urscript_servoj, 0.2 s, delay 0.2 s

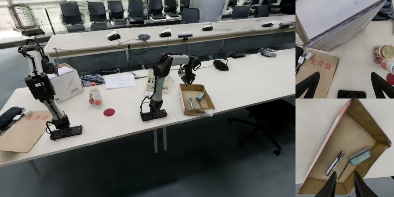R joints -69 96 82 -62 0 -86, 129 -643 151, 9 -22 -97, 28 -93 24, 32. L joints 14 78 99 -84 5 11, 276 361 310, 45 2 -89, 3 -100 -1, 94. Camera -793 -48 849, 75 -20 -63, -26 -96 0
servoj([-1.1979, 1.6714, 1.4267, -1.0841, 0.0024, -1.4972]) # right
rq_move(167) # right
servoj([0.2383, 1.3581, 1.7236, -1.4723, 0.0899, 0.1903]) # left
rq_move(0) # left

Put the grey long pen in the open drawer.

servoj([-1.5051, 2.0061, 1.7372, -1.2855, 0.0038, -1.3827]) # right
rq_move(163) # right
